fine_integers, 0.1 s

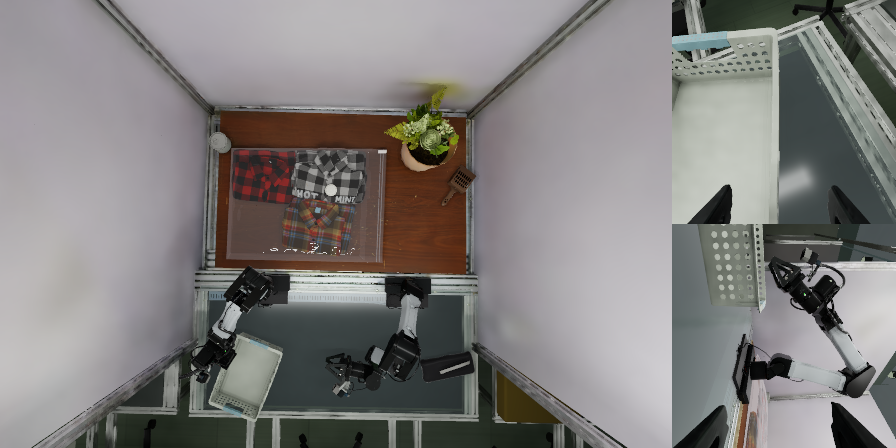R -300 32 105, 20 98 1, -2 -1 100, 68. L -301 459 107, -68 17 -71, 36 92 -12, 63. Camera 187 14 1387, 5 0 -100, 2 -100 0
-30015,3223,10490,1937,20925,21142,6820,-30097,45902,10697,-4948,-23130,-328,6255

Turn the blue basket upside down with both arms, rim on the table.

-30007,3219,10491,1937,20925,21142,6824,-29639,45051,9544,-4865,-23119,-311,6158
